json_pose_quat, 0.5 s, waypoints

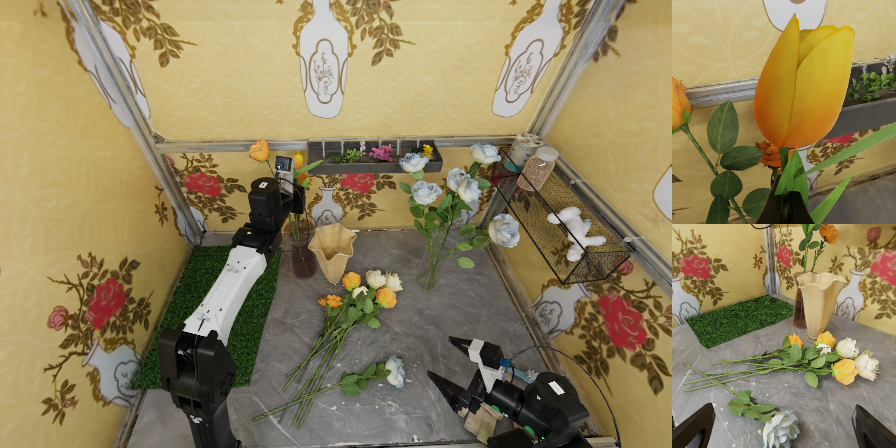R 162 -172 244, 67 72 -17, 73 -68 -4, 94. L 575 155 396, 97 -24 -10, -25 -97 -6, 4. Camera -50 62 877, 70 -2 -72, -3 -100 0
{"right": {"position": [0.162, -0.172, 0.244], "rotation": [0.270, -0.708, -0.291, -0.584], "gripper": 0.094}, "left": {"position": [0.575, 0.155, 0.396], "rotation": [0.061, 0.732, -0.113, 0.669], "gripper": 0.004}}

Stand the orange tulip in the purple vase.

{"right": {"position": [0.161, -0.172, 0.260], "rotation": [0.264, -0.687, -0.297, -0.608]}, "left": {"position": [0.581, 0.148, 0.306], "rotation": [0.048, 0.742, -0.130, 0.656], "gripper": 0.000}}
